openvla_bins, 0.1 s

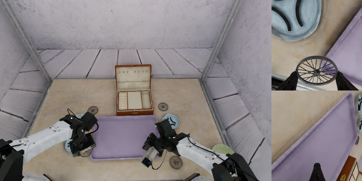R 44 290 817, -63 38 67, -65 -74 -18, 0. L -252 302 802, -2 68 73, 87 -35 35, 64. Camera 869, 1 -66 -75

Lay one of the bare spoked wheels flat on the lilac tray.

128 128 128 128 128 128 0 137 122 133 128 128 128 161
